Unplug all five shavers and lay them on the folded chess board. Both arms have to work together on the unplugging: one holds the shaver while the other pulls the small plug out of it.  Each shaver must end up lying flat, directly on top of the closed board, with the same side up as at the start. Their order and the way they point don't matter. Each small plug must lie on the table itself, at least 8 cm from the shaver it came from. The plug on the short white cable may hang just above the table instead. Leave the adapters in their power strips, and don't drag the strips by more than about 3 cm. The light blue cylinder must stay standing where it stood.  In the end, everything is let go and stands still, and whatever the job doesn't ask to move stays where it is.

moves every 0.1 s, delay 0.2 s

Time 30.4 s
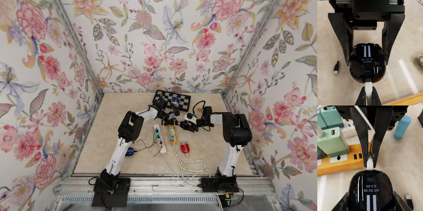C551 R549715377417552518521500598047 L535713377583553481480497402008

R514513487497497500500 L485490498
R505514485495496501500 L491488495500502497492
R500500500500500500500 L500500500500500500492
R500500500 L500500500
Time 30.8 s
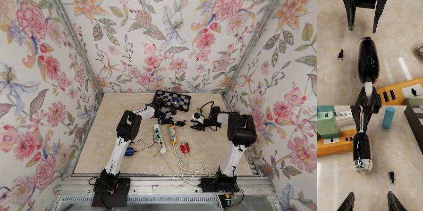C551 R558714378418553522523495597047 L529715379582554482481496402008

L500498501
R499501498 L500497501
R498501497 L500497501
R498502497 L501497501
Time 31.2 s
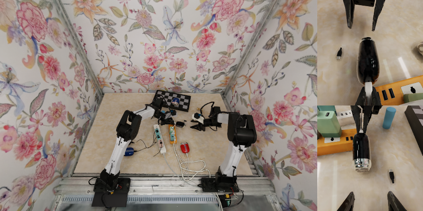C551 R558714378418553523523494597047 L529715379582554482481495402008

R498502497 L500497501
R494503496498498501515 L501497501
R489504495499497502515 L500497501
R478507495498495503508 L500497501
